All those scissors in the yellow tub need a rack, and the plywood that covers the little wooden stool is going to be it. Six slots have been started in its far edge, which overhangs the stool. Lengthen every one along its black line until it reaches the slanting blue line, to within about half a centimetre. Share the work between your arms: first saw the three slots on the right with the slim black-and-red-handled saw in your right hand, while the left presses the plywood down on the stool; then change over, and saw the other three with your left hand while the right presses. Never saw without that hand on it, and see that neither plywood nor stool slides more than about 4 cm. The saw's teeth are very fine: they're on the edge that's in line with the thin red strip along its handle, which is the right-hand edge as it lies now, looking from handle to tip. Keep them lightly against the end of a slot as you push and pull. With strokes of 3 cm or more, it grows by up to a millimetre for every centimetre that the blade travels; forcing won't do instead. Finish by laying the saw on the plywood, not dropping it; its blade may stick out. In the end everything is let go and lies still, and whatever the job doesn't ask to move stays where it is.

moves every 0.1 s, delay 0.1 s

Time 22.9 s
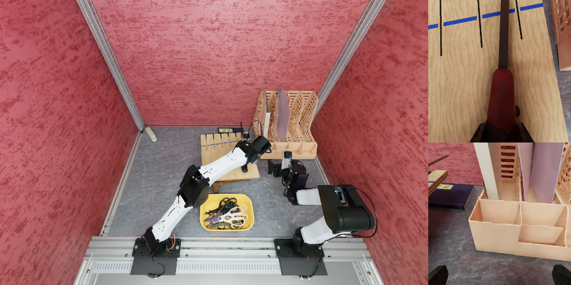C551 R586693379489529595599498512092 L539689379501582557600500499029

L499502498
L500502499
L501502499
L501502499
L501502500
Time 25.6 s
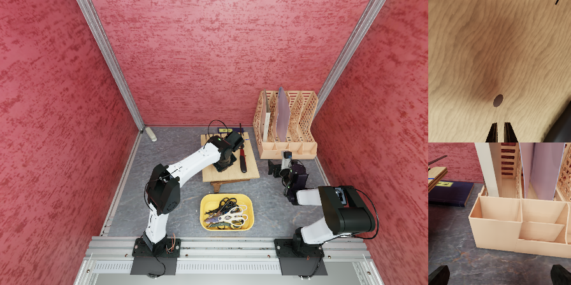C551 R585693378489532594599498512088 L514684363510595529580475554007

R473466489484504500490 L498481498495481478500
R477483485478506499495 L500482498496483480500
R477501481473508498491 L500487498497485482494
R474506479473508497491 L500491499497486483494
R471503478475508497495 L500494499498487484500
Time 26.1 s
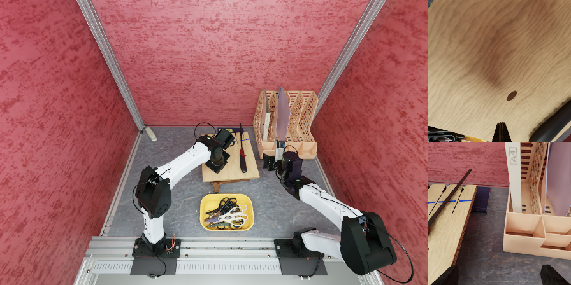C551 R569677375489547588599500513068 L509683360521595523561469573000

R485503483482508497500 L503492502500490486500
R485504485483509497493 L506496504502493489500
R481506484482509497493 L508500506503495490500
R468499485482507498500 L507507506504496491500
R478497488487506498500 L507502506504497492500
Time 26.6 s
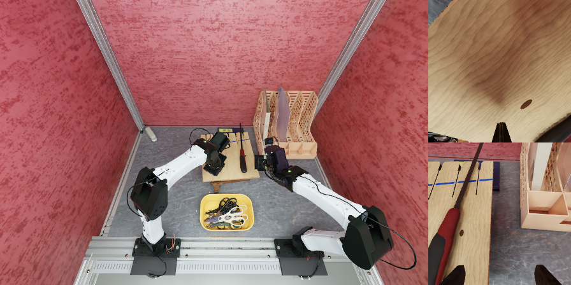C551 R558676370492562578600501509061 L508687358524595520554469578000

R484498488487508498500 L507497508505497492500
R487500488486508497500 L508496509505497492500
R482497490487506497500 L506499507504497493500
R484496490489505497500 L506501506503497494500
R490498490490505497500 L506502506502497495500
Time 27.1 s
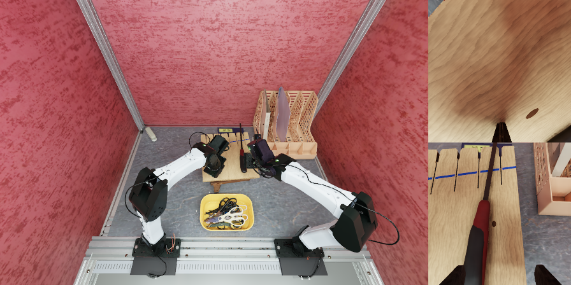C551 R547673368495573568600502505061 L508690359527594523553466578000

R493499491491505497500 L505504505502498495500
R495499492492505497500 L504505504501498496500
R496499493493504497500 L504507504501498496500
R495498494494503497500 L504508504500498496500
R495498495495503498500 L503510503500498497500
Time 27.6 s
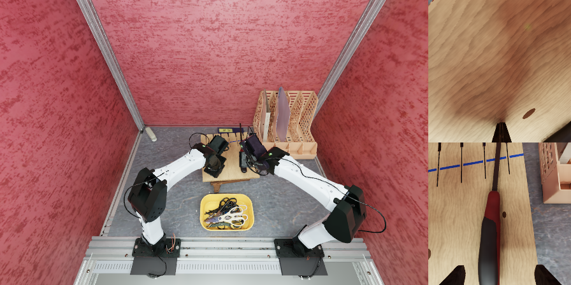C551 R542672366498580561600502502061 L509690359528593524552464577000

R494498495495502498500 L503511503500498497500
R495498495496502498500 L502512502500497498500
R497499496497501498500 L502512502499497498500
R499500497498501498500 L502512502499498498500
R500500498 L502512502
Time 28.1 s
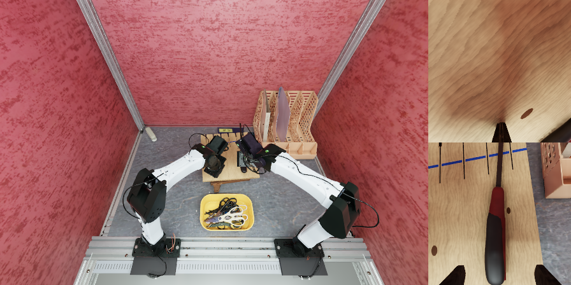C551 R540672365499582557600501500061 L509690360530592526551462577000

R499499498 L502512501
R499499499 L502511501498498499500
L501512501498498499500
L501511501498498499500
L500511500
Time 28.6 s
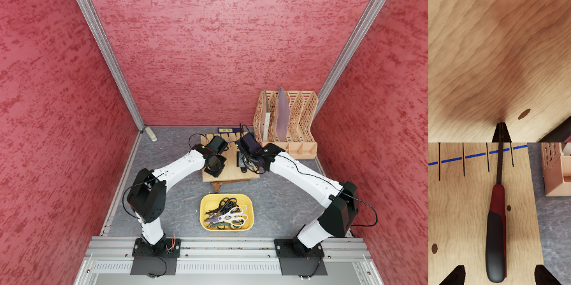C551 R540672364500583556600500500061 L510690360531591527550461577000

L500511499
L499511498
L499511498497499501500
L499511498497499501500
L499511498497499501500
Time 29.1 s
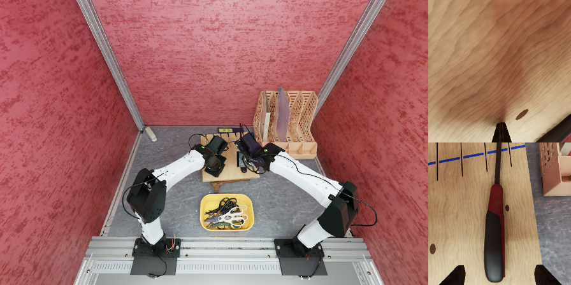C551 R540672364501583556600499499061 L510690361532591527550460577000

R497510508 L499511498497499501500
R494521515 L499511498497499501500
R493530522 L499511498497499501500
R496533523 L499511498497499501500
R499530521 L499511498497499501500
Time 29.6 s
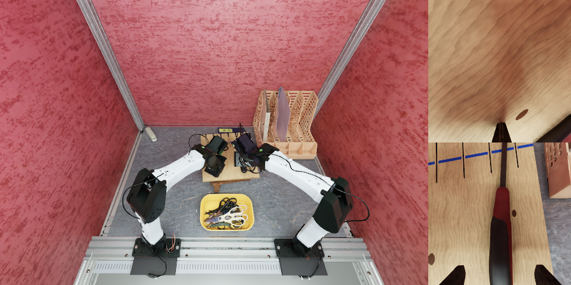C551 R538678369501583556600499499061 L510690361532591527549460577000

R501525518 L499511498497499501500
R501520515 L499511498497499501500
R501518512 L499511498497499501500
R501518509 L499511498497499501500
R502517507 L499511498497500501500
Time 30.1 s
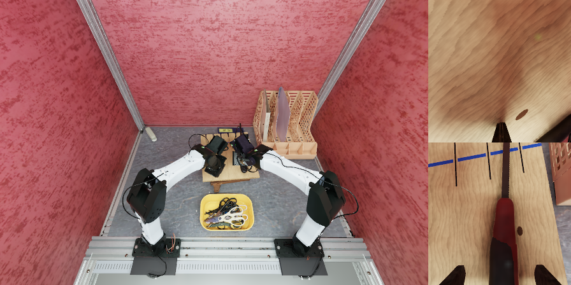C551 R538684374502582558600499499061 L510690361532591527549460577000

R502515505 L499511498497500501500
R503515504 L499511498497500501500
R503515504 L499511498497499502500
R503516505 L499512498497499502500
R504516504 L498511498497499502500
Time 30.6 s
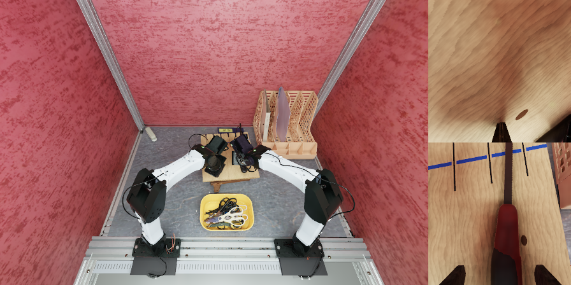C551 R537687377501581558600499499061 L510690361532591527549460577000

R504514502 L498511498
R504511500 L499511498
R503510500 L499511498498500502500
R503510499 L499511498498500502500
R503508499 L498511498498499502500
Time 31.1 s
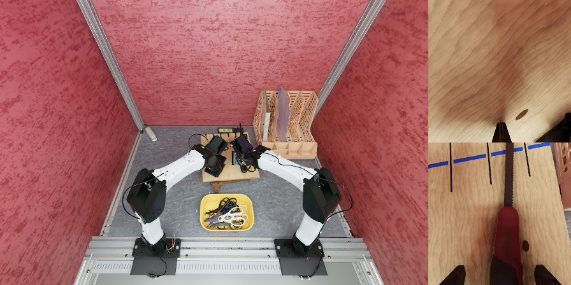C551 R538689377501582557600500499061 L510690361532591527549460577000

R502505499 L499511498497499502500
R501503500 L499511498497499502500
R501503499 L498512498497500502500
R501502498 L499511498498500502500
R501503498 L499511498497499502500
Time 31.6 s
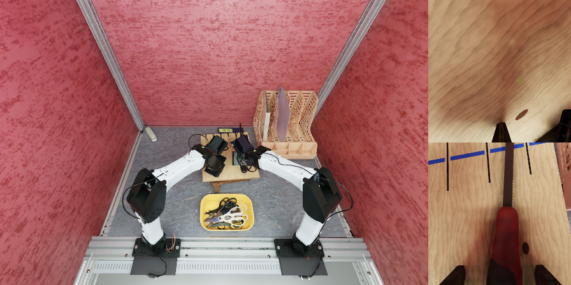C551 R538689378500582557600500500061 L510690361532591527549460577000

R501503498 L499511498497499502500
R501502498 L499511498497499502500
R501502498 L499511498498500502500
R502502498 L498511498498500502500
R501502498 L499511498497500502500
R501502498 L499512498497499502500
R501502498499501499460 L499511498497499502500
R501502498499501499460 L499511498497499502500
R501502498499501499460 L498511498
R502502498499501499471 L498511498498500502500
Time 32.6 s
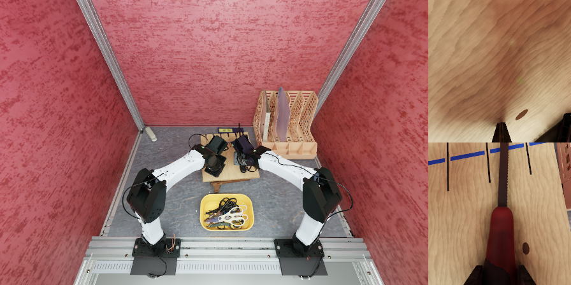C551 R538689378500582557600501500029 L510690361532591527549460577000

R502502498499500499471 L499511498498500502500
R502502498499500499471 L499512498497499502500
R501487498500500499490 L499511498497499502500
R501473499501500499490 L498511498497499502500
R501452500508500499490 L498511498498500502500
R500433504515501500490 L498511498
R497437507517501502490 L499512498497499502500
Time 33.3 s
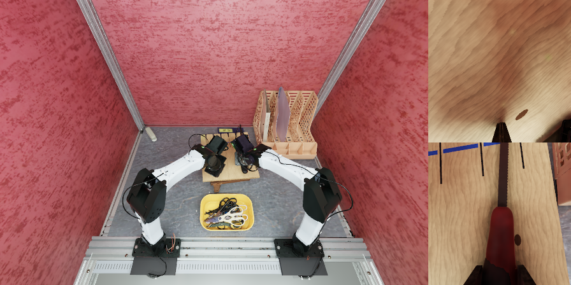C551 R540688375505584554600495499029 L510690361532591527549460577000

R494439510517500505490 L498511498497499502500
R493448511516500506490 L498511498497499502500
R494456512514500506490 L499512498497500502500
R493458512513500506490 L499511498498500502500
R492458512513500507490 L499511498497499502500
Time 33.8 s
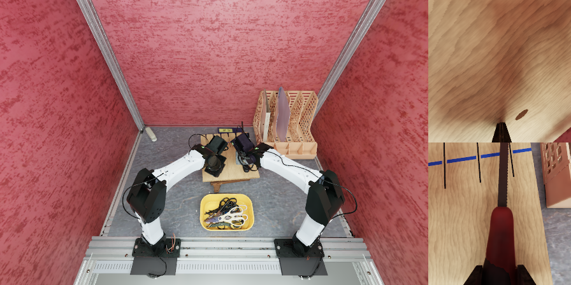C551 R541683375506582557600493499029 L510690361532591527549460577000

R492461511512500507490 L498511498497499502500
R493471508509499505490 L498511498497499502500
R495486505505499503490 L498511498497500502500
R497499503 L499511498498500502500
R499505501 L498511498497499502500
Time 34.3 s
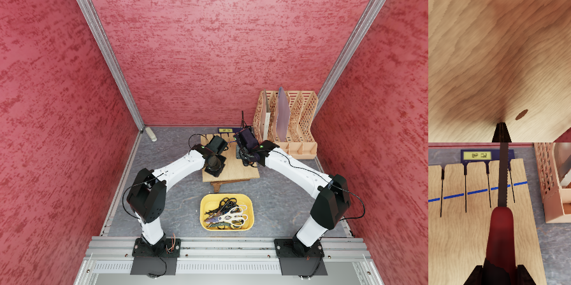C551 R539671378501575566600499499029 L510690361532591527549460577000

R499505500 L498511498497499502500
R499506500 L498511498497499502500
R500506500 L498511498497499502500
R500506500 L499511498498500502500
R500506499 L498511498498500502500
R500506499 L498511498497499502500
R500506499 L498511498497499502500
R500505499 L498511498497499502500
R501501501497502504490 L499512498497500502500
R501496504495503509490 L498511498497500502500
R502488507492505515490 L498511498497499502500
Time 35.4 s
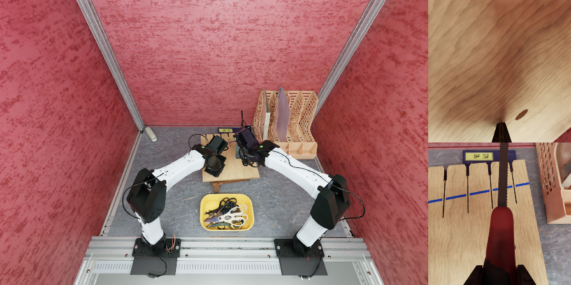C551 R538671378500575566600501500029 L510690361532591527549460577000

R504479510490506521490 L498511498497499502500
R505475510489507524490 L499511498497499502500
R503477506487507525490 L498511498497499502500
R500484503486506525490 L498511498497500502500
R498487501485506525490 L498511498497500502500
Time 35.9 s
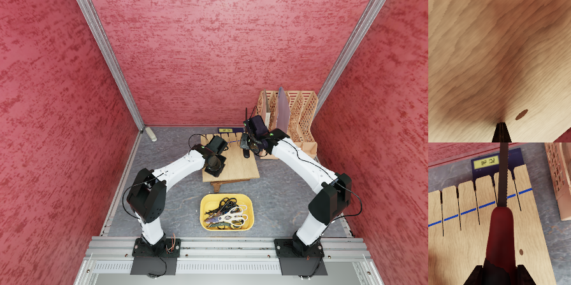C551 R540662384484579559596528490029 L510690361532591527549460577000

R499490500484506525490 L499511498497499502500
R499488501485506526490 L498511498497499502500
R498488502485506526490 L498511498497499502500
R497488501486506527490 L498511498498500502500
R496488502486505527490 L498511498497500502500
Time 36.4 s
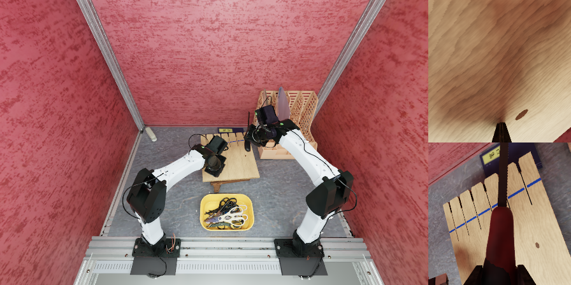C551 R542659386467580550584549477029 L510690361532591527549460577000

R497488501486505527490 L498511498497499502500
R497487502487505528490 L499511498497499502500
R497486501487505528490 L498511498497499502500
R497486501488505528490 L498511498497500502500
R497487503488505529490 L499511498497500502500
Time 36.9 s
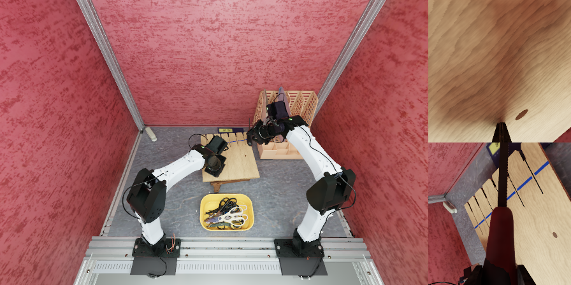C551 R544656388446573542561568459029 L510690361532591527549460577000

R497489503488505529490 L499511498497499502500
R498491502487505529490 L499511498497499502500
R498490502487505529490 L498512498497499502500
R499487502488505529490 L498511498498500502500
R499484502489505529490 L498511498497500502500
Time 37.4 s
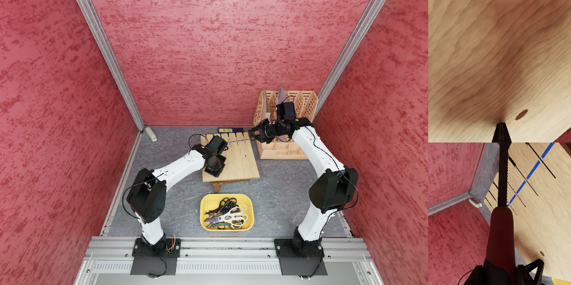C551 R545656391430561538534575443029 L510690361532591527549460577000

R500482501490504529490 L498512498497499502500
R499479500492503526490 L498511498497499502500
R499476499495502524490 L498511498497499502500
R498474497499501517490 L498511498497499502500
R497476494500499512490 L498511498497500502500
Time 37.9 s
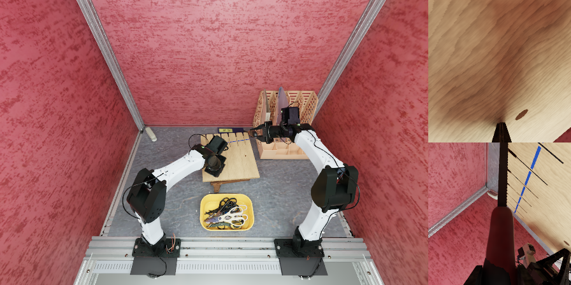C551 R546657394420546538510573432029 L510690361532591527549460577000

R497476492501498508490 L499511498497500502500
R498477491502498506490 L499511497497499502500
R499478491503498505490 L498511498497499502500
R499479491503498505490 L498511498497499502500
R500482492503498504490 L498512498497500502500
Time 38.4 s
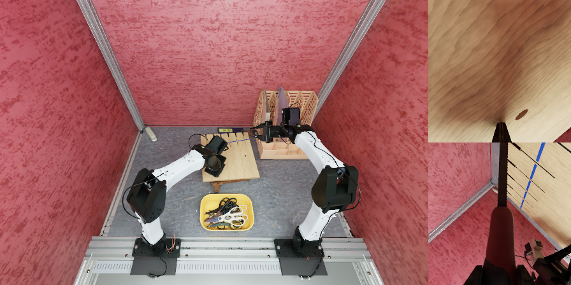C551 R546655393418543537507572431029 L510690361532591527549460577000

R500489495502498503490 L498511498497500502500
R501498499 L499511498497500502500
R501503501 L498511498497499502500
R501505501 L498511498497499502500
R500505501 L499511498497499502500
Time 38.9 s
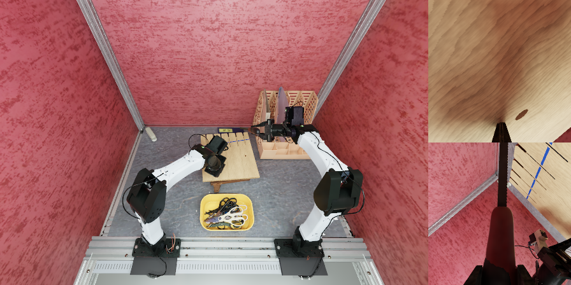C551 R546650391415539537505575434029 L510690361532591527549460577000

R500505501 L498511498497499502500
R500504501 L498511498497500502500
R500504501 L499511497497500502500
R500504501 L498511498497499502500
R500504501 L499511498497499502500
R500504501 L498511498497499502500
R500502500498501499490 L498511498497500502500
R500501499497501499490 L498512498497500502500
R500499497496501499490 L498511498497499502500
R500497497496501499490 L498512498497499502500
R499493497496501499490 L499511498497499502500
R499489497496501499490 L499512498497500502500
